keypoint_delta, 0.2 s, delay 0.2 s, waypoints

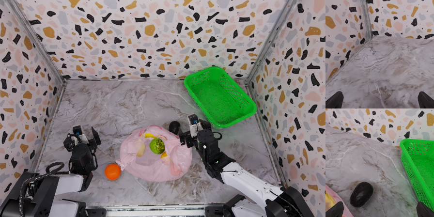R 131 755 422, -25 36 90, 94 -15 32, 94. L -356 802 408, -39 18 90, 92 9 38, 94. Camera 924, 1 83 56, 100 -1 0

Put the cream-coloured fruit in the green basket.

R404470513525617369483611441
